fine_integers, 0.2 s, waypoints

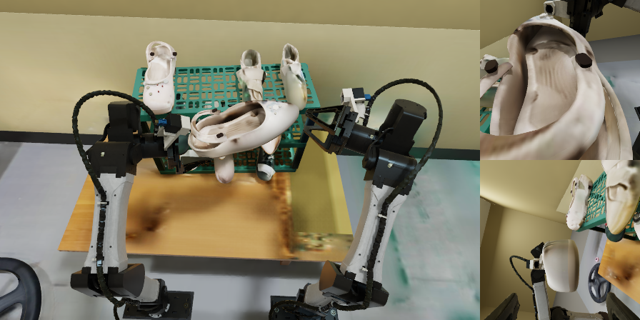R 332 -163 528, 42 91 -4, 27 -17 -95, 81. L 306 79 468, 24 -96 -17, -96 -21 -21, 87. Camera -89 -14 998, 55 1 -83, 4 -100 2
33226,-16262,52841,-16425,927,-5726,8075,30635,7936,46810,14332,-13778,14266,8651

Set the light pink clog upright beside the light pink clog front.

34378,-13893,52354,-16507,1050,-5291,8034,30632,7934,46855,14298,-13791,14287,4524
